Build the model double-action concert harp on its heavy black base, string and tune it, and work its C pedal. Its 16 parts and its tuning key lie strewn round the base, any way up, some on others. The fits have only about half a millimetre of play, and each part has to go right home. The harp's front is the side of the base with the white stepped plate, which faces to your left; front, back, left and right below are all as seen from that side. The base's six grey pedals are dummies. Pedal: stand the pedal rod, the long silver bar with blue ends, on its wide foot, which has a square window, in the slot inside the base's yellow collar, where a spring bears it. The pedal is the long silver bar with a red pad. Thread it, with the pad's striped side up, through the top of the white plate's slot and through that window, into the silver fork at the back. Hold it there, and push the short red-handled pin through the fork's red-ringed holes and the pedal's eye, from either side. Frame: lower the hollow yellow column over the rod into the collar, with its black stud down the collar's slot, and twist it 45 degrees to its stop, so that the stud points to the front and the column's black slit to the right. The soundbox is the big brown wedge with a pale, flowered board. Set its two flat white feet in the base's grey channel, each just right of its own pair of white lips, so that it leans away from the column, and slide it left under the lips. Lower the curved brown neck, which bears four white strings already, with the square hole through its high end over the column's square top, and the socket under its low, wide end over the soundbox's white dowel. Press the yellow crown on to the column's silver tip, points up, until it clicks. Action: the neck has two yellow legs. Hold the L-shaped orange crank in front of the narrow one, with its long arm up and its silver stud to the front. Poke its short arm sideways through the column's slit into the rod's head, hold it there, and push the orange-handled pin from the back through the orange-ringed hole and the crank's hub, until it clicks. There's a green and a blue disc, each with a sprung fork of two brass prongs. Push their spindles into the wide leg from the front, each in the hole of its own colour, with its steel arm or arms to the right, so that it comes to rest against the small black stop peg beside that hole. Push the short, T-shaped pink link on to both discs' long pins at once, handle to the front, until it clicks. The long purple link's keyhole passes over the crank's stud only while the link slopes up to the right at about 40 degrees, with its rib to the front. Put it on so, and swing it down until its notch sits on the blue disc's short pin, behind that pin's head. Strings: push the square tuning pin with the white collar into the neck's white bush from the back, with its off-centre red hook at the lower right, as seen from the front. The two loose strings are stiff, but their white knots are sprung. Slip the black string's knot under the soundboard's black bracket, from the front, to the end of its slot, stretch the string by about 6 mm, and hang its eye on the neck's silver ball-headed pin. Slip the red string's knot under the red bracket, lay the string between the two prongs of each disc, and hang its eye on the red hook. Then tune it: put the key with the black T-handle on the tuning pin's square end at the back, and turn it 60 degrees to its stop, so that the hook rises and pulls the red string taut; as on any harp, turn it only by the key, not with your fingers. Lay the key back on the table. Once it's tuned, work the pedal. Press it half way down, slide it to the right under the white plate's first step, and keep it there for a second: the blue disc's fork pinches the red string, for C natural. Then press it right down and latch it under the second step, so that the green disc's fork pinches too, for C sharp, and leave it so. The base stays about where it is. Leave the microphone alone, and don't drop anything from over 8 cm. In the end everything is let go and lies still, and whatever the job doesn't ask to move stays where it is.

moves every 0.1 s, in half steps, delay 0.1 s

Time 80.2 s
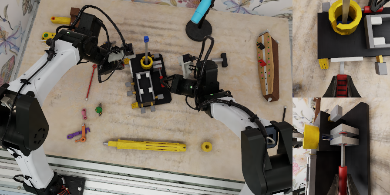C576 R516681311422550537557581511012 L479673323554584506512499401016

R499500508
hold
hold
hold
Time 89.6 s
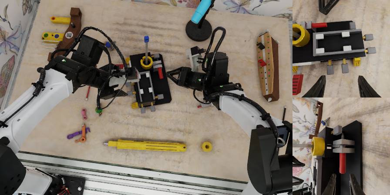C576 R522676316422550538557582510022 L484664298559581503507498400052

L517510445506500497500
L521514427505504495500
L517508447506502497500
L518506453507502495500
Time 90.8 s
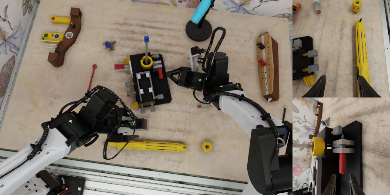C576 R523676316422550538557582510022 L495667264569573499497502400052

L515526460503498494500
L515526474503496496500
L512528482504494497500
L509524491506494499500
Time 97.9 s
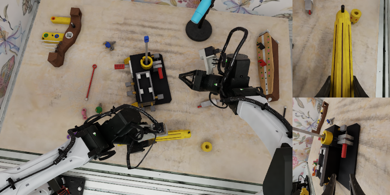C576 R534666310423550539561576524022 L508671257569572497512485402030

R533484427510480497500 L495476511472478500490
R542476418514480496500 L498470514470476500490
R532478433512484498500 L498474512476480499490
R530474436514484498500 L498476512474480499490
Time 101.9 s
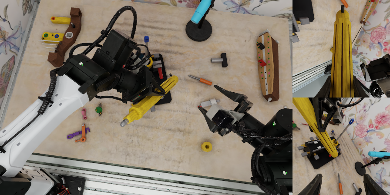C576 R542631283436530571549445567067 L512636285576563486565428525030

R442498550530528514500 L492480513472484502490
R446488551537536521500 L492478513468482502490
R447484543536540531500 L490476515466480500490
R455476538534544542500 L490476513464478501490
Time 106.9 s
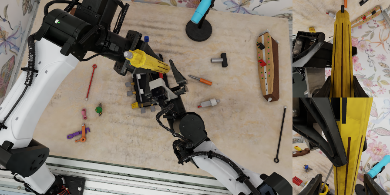C576 R511629306468483593589460524067 L509617299584552485540460582030

R499490508
R499488508
R501488508
R501490506
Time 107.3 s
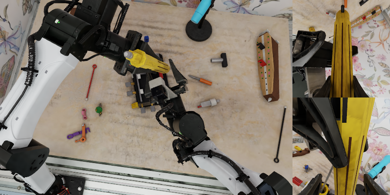C576 R511629306468483593589461524067 L509617299584552485540460582030

R501496504
R498498500
hold
hold
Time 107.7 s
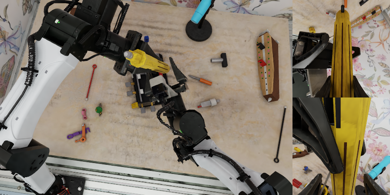C576 R511628307468483593589462524067 L509617299584552485540460582030

hold
R500498500502500500460
R500498500502500500460
R500498500502500500460
R500498500502500500470
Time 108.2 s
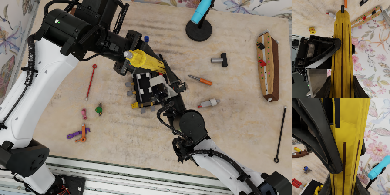C576 R511628307468483593589462524030 L509617299584552485540460582030

R500498500502500500471
R500498500502500500471
hold
hold
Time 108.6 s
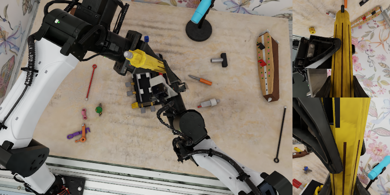C576 R511628307468482593589462524030 L509617299584553485540460582030

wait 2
L502500500500500498514
L502500500500500498512
L500500500500500498511
R502496498
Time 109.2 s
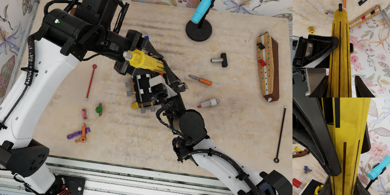C576 R511629307467483593589461524030 L509616299584552486540458582042

R502494498 L497504496
R502494498 L497504496
R502494498 L488498498
R502494498 L476490501
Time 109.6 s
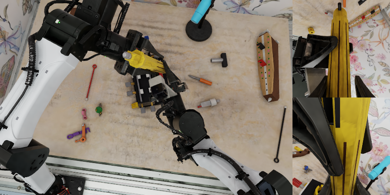C576 R511629307467483593589461524030 L509617299584552485540459582042

R502494498 L462480503
R502494498 L454470502
R502494500 L456470500
R502496500 L459480497
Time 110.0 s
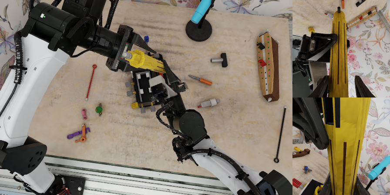C576 R511628307468482593589461524030 L504612301585551487538458582042

L473498497497504504500
L487508496495504505500
L497514492493504505500
L501512494494502503500
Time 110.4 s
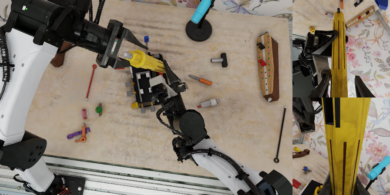C576 R511628307468482593589461523030 L500609301585551487538457582042

L501510496
L501510496
L501508496
L501508496
L502508498
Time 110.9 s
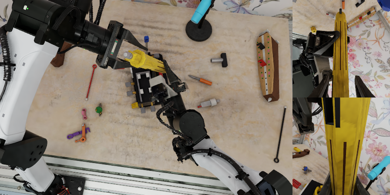C576 R511628307468482593589461523030 L500610301585552487539458582042

L500506500
L500504500
hold
hold
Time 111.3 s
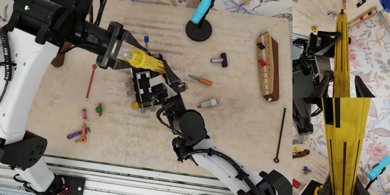C576 R511628307468482593589461523030 L499611300584552486539459583042

R504478514497504506490 L487504506508502499500
R506458527495506511490 L471508510516506498500
R506432542494510517490 L461508509524508495500
R509416549495512523490 L453500508529508494500
R513426549491512521490 L458490500533510492500
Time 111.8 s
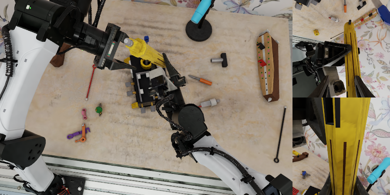C576 R511621311470481594591465522030 L496615302584553485541458581042

R511436549488512520490 L459474493543512488500
R507442550486512516490 L458468489549514487500
R502444548486512516490 L456468490549514487500
R488448548478508519490 L454474490553516489500
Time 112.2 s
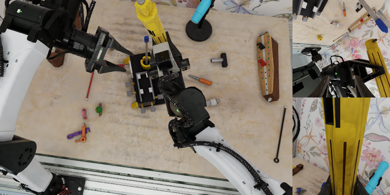C576 R511607318477479595595476517030 L489618302584552487543447573042

R477458552471506522490 L454480488557518488500
R474486546468504516490 L464480489549516491500
R467518543462502515490 L462478489553516491500
R455548540453500514490 L458480485559518490500
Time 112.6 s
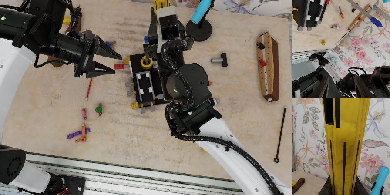C576 R510591324483481597598490515030 L483619300586551491546434559042

R446572535457496512490 L449486481563518490500
R445584527465496509490 L447482481567518491500
R462590517474498503490 L451480480571520491500
R476584515482500500490 L455482482574520492500
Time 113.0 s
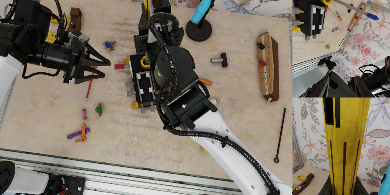C576 R504595327482495598598499518030 L474621298587549496547421539042

R485558510490500499490 L455486480574518492500
R491542507494500501490 L455486482574518494500
R489532508 L457486481574516496500
R491528507 L457484483574516498500
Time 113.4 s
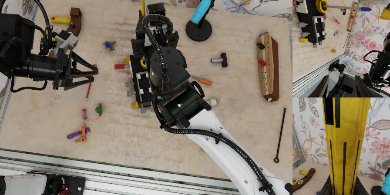C576 R503601328482500598598500518030 L467623294588547503546412513042

R491526507 L459486483572514498500
R489526508 L460486485575512500500
R489526508 L461488483573512502500
R493522505 L461488483573512504500
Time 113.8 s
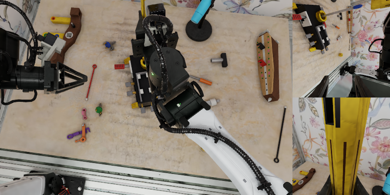C576 R503602328482500598598501518030 L460625291589545512546412486042

R496512503 L462486485573510506500
L462490485574510508500
R500494498 L464490485574508510500
R500494498 L466488484574508512500
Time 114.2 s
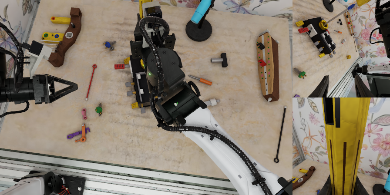C576 R502605329482501598598500518030 L452627288588542523548423458042

R500494500 L466488486573506515500
R500496500 L466488486571506515500
R500496500 L466490488569506517500
L466492486569504519500
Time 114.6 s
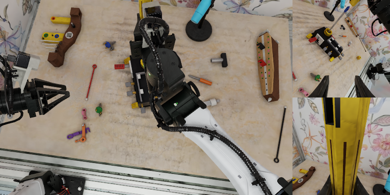C576 R502604329482501598598501518030 L447628285586540533551438440042

R500496500 L468492486569504521500
L468492484568502523500
L468492488568502527500
L468494488566502528500
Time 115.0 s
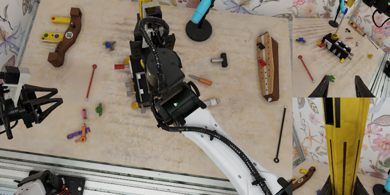C576 R502604329482501598598501518030 L441630282582537544557461427042

L472494488564502530500
L474494489562502530500
L508494511543516519500
L539496533525526507500
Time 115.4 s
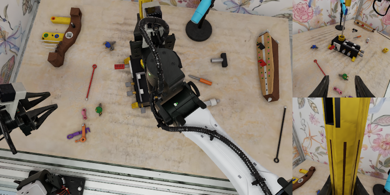C576 R502604329482501598598501518030 L437632280577535554560488421042

L543494537514526500500
L548492546503522494500
L550486554495516491500
L558480559490516489500
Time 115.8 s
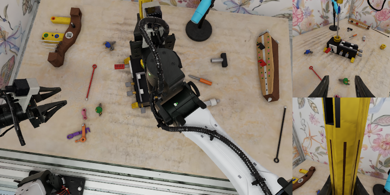C576 R502604329482501598598501518030 L445636286585534541547486413042

L559480567491512491500
L560482569491510491500
L562482572491508493500
L542482559496504497500
